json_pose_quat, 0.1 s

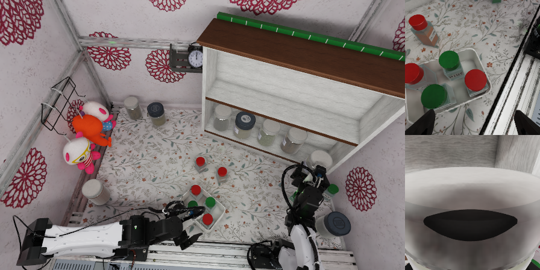R 301 -432 206, 88 -46 -8, -46 -89 1, 80. L 90 28 144, 37 -65 -67, -87 -50 0, 92. Camera -91 -3 982, 57 2 -82, 5 -100 1
{"right": {"position": [0.301, -0.432, 0.206], "rotation": [0.165, 0.713, -0.170, 0.659], "gripper": 0.080}, "left": {"position": [0.090, 0.028, 0.144], "rotation": [0.205, 0.790, -0.457, 0.353], "gripper": 0.092}}

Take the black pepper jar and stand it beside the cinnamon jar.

{"right": {"gripper": 0.066}, "left": {"gripper": 0.090}}
